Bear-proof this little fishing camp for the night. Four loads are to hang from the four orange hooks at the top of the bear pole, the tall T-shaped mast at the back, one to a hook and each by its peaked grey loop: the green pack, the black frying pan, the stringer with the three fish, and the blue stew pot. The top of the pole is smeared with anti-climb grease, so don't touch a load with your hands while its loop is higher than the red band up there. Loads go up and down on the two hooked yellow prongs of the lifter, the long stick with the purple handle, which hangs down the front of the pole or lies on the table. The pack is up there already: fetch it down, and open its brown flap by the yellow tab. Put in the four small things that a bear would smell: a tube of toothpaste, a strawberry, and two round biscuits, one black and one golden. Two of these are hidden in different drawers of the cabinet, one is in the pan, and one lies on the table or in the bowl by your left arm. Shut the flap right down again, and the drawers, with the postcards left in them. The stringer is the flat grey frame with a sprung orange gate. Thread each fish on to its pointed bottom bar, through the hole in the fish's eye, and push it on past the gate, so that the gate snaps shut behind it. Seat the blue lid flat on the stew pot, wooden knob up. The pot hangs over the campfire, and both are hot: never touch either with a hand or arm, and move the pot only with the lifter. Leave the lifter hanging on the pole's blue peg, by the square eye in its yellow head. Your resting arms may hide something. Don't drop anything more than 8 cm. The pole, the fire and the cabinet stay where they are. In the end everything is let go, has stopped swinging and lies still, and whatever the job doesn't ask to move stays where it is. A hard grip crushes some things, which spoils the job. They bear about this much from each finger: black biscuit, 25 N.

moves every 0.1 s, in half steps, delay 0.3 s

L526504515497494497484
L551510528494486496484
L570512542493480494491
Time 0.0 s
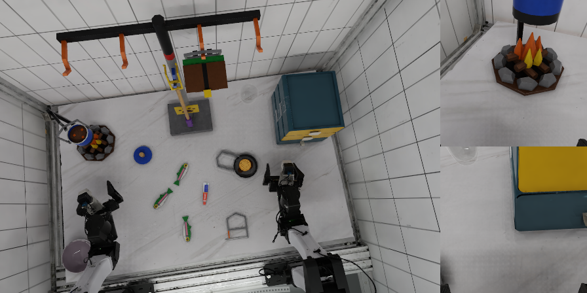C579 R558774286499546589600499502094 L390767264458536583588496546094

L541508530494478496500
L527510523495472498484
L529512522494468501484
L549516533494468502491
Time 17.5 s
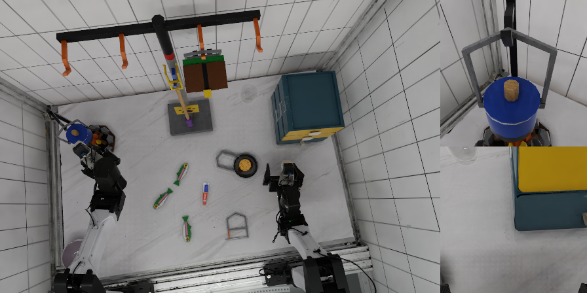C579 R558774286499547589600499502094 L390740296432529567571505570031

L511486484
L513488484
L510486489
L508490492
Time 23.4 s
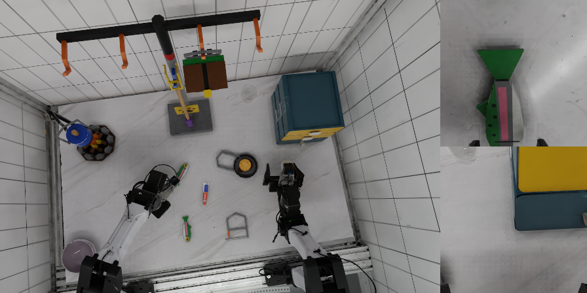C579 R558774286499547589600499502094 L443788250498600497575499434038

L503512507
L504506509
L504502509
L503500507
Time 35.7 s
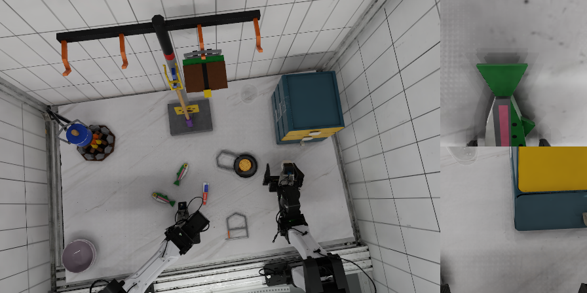C579 R558774286499547589600499502094 L471791222498600499599502512041

hold
L500500500499500498476
L502500499499500498476
L502500499499500498486
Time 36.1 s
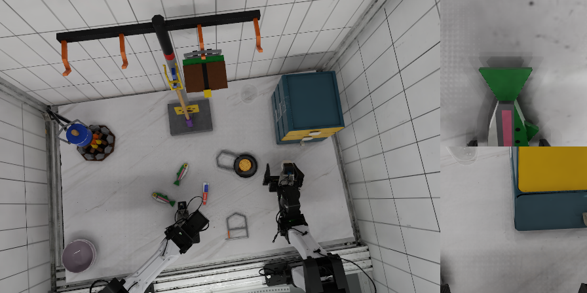C579 R558774286499547589600499502094 L470792222498600499599502512041

L502500499499500498491
L502500499500500500491
L501500497500500500491
hold
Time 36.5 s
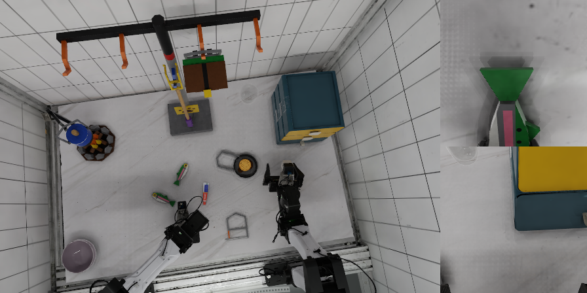C579 R558774286499547589600499502094 L470792222498600499599502512027

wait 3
L502474495500488500490
L505450491500478500490
L509450485500452500490
L517452484501432497490
L519466479503418497490
L517476473501408497490
L518480475501406497490
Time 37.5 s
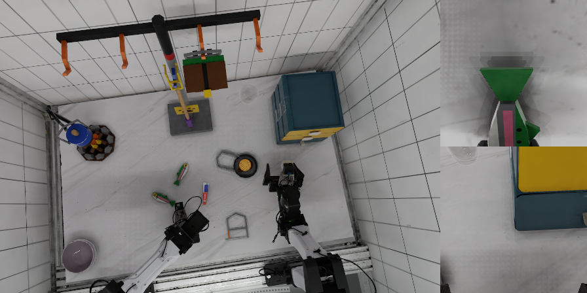C579 R558774286499547589600499502094 L470789221497600498597504524027

L515482474501406497490
L510496478501428497490
L504508483499452498490
L502520490501472497490
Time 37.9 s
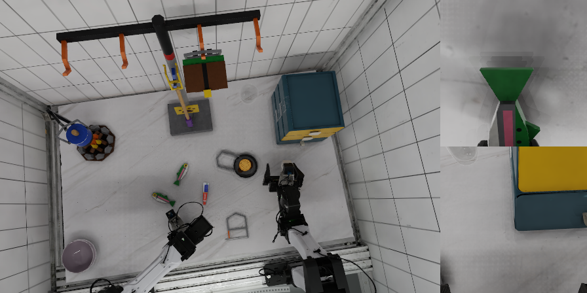C579 R558774286499547589600499502094 L473787218497600498580504560027

L505524496501484497490
L507518497501492497490
L508512499
L506506498
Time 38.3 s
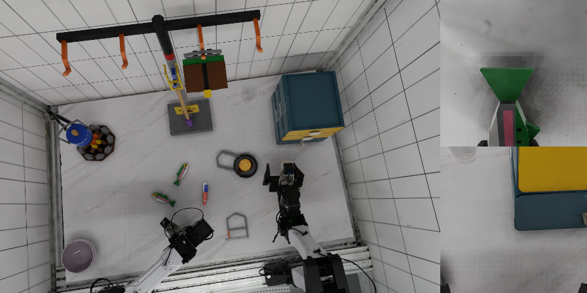C579 R558774286499547589600499502094 L473789216497600497563504578027

L504504494
L501504493
L501502491
L499502492
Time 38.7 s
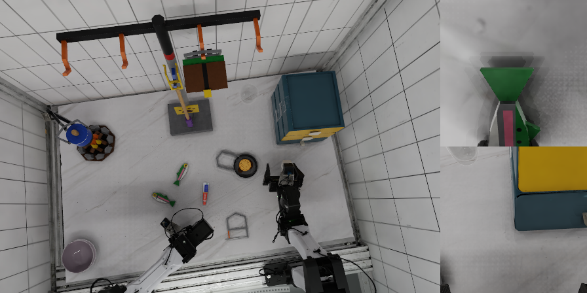C579 R558774286499547589600499502094 L474791217499600499561502579027

L499502494
L498502494
hold
hold
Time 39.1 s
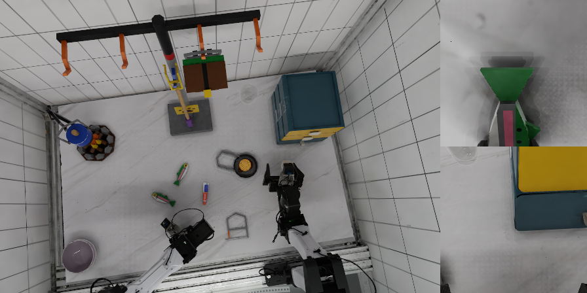C579 R558774286499547589600499502094 L474791216499600499561502579027

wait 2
L499500498500500500516
L500500500500500500516
L500500500500500500512
hold
